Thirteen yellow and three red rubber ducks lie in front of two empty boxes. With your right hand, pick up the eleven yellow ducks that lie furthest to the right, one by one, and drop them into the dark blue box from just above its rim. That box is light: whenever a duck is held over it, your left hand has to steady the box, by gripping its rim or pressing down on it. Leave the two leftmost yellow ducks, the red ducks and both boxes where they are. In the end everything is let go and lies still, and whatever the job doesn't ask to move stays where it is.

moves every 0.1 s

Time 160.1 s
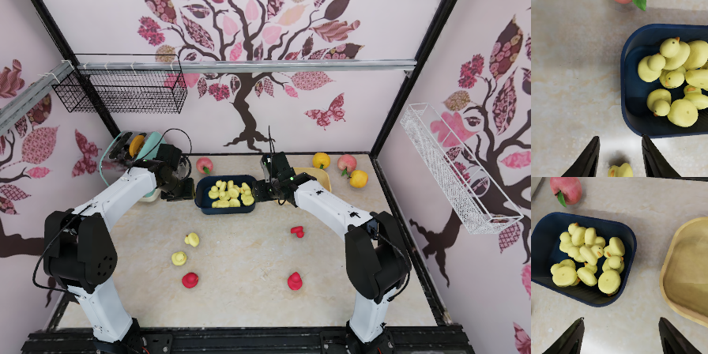C550 R497669370462577552591521536071 L430675370510592537599487504042

R500502500
R500502500
hold
hold
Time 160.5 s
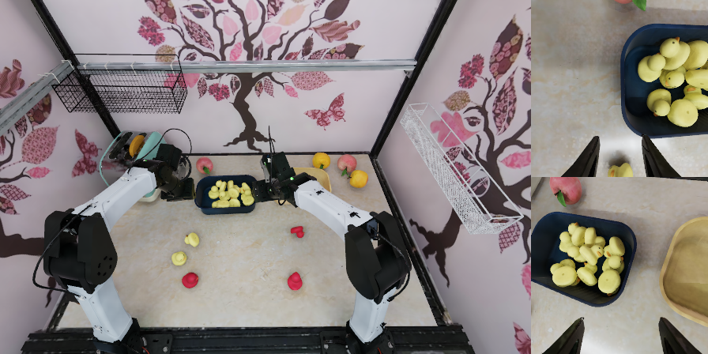C550 R497669370462577552591521536071 L430675370510592537599487504042

done
